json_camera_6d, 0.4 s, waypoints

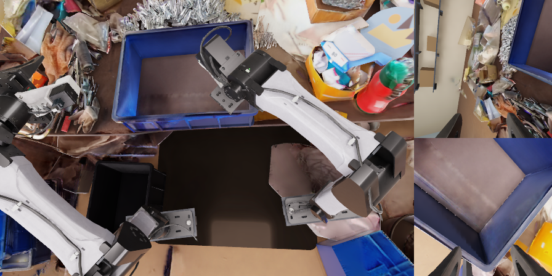R 66 -125 722, 0 -12 99, 68 -73 -9, 61. L -306 -127 546, 25 -76 60, 29 65 70, 51. Camera 873, -11 -26 -96
{"right": {"position": [0.066, -0.125, 0.722], "rotation": [-0.731, -0.677, -0.082, 0.682, -0.726, -0.088], "gripper": 0.061}, "left": {"position": [-0.306, -0.127, 0.546], "rotation": [0.925, -0.002, -0.381, 0.291, 0.648, 0.704], "gripper": 0.051}}

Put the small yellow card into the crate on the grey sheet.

{"right": {"position": [0.177, -0.110, 0.721], "rotation": [-0.246, -0.946, -0.214, 0.963, -0.212, -0.167], "gripper": 0.060}, "left": {"position": [-0.307, -0.127, 0.546], "rotation": [0.924, -0.002, -0.381, 0.292, 0.648, 0.703], "gripper": 0.052}}
